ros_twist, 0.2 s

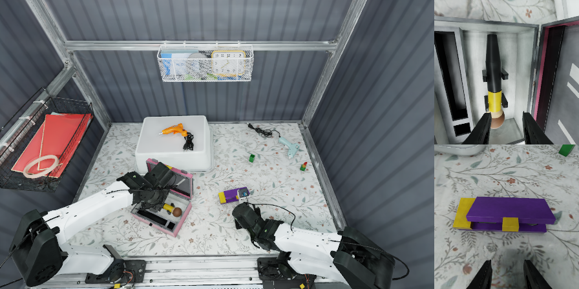R 210 -161 37, 73 17 -66, 22 -97 0, 33. L 231 161 100, 31 0 -95, 87 -40 29, 34. Camera -133 -60 867, 64 0 -77, -2 -100 -1

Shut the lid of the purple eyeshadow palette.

right_twist: {linear: {x: -0.001, y: -0.002, z: -0.006}, angular: {x: -0.02, y: 0.02, z: 0.01}}
right_gripper: {position: 0.034}
left_twist: {linear: {x: 0.000, y: 0.000, z: 0.000}, angular: {x: 0.00, y: 0.00, z: 0.00}}
left_gripper: {position: 0.033}
